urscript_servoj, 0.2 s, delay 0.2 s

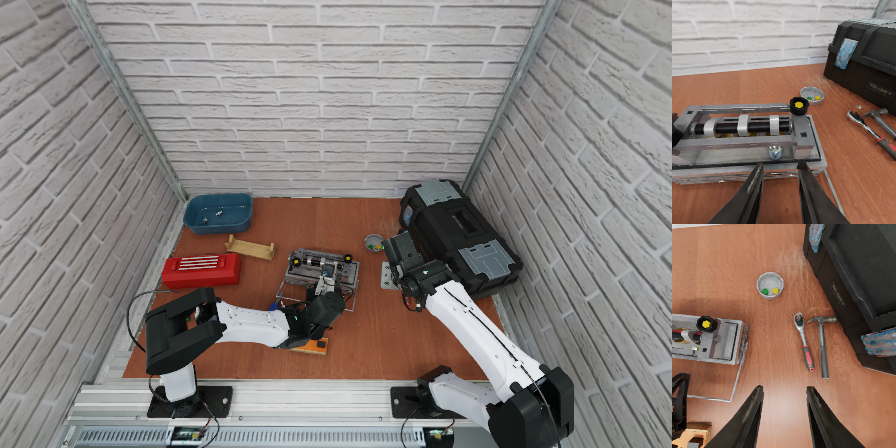R joints 25 65 56 -50 17 25, 278 -227 187, 57 -5 -82, -9 -100 0, 41. L joints -66 106 51 22 -46 -26, 292 -52 113, 89 -25 -38, -27 -96 0, 27. Camera -123 -59 886, 64 0 -77, 0 -100 1
servoj([0.4416, 1.1348, 0.9766, -0.8642, 0.2919, 0.4415]) # right
rq_move(135) # right
servoj([-1.1569, 1.8516, 0.8940, 0.3797, -0.7970, -0.4611]) # left
rq_move(177) # left

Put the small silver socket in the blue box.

servoj([0.4406, 1.1347, 0.9766, -0.8642, 0.2971, 0.4457]) # right
rq_move(134) # right
servoj([-1.1725, 1.9127, 0.8827, 0.4823, -0.8914, -0.4878]) # left
rq_move(180) # left
